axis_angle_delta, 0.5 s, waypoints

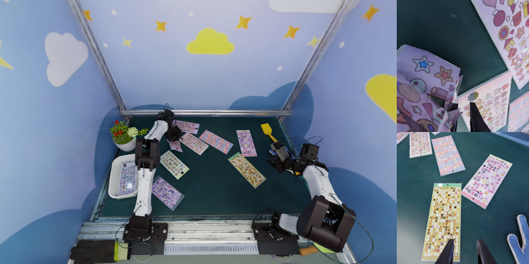R 304 -322 151, 61 44 -66, 58 -82 -1, 28. L 537 186 22, 22 -34 -92, 54 -74 40, 16. Camera -123 65 893, 64 -1 -77, 0 -100 1

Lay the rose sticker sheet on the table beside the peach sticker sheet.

right position: 0.0 0.0 0.0; rotation: -0.40 -0.69 -0.60 0.1; gripper: 2.8
left position: -2.2 0.6 4.3; rotation: 0.92 0.30 -0.26 2.2; gripper: 2.4
